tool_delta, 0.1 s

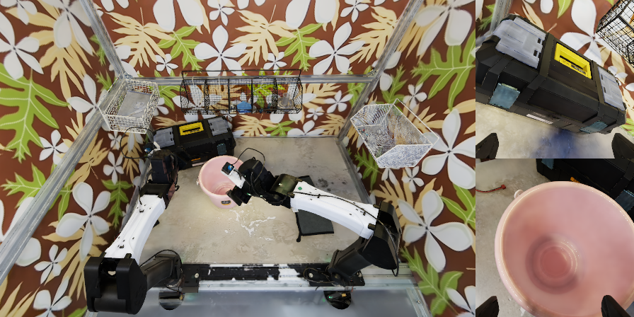R -22 640 381, -54 68 49, 54 -16 82, 80. L -270 611 503, -13 38 91, 78 -53 34, 93. Camera 874, -1 78 62, 100 2 0

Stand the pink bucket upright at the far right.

R524474516511494492499
